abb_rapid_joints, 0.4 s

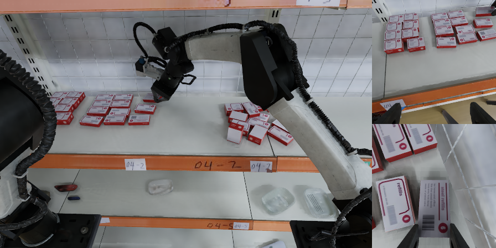R joints 42 149 133 -43 -9 -27, 446 124 37, 27 46 -85, 93 -34 11, 35. L joints 73 56 39 -66 50 80, 166 412 139, 75 -15 -64, -18 -98 2, 80. Camera -178 -6 473, 74 5 -67, 4 -100 -3
T_ROB_R: MoveAbsJ [41.6,149.1,132.8,-42.8,-9.0,-27.3], vmax, fine, tool0;
T_ROB_R: g_MoveTo 35.0;
T_ROB_L: MoveAbsJ [72.8,56.1,38.5,-65.5,49.9,79.5], vmax, fine, tool0;
T_ROB_L: g_MoveTo 79.7;

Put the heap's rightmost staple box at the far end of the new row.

T_ROB_R: MoveAbsJ [42.2,150.8,135.3,-41.3,-8.3,-27.8], vmax, fine, tool0;
T_ROB_R: g_MoveTo 21.7;
T_ROB_L: MoveAbsJ [72.8,56.1,38.5,-65.5,49.9,79.6], vmax, fine, tool0;
T_ROB_L: g_MoveTo 80.5;
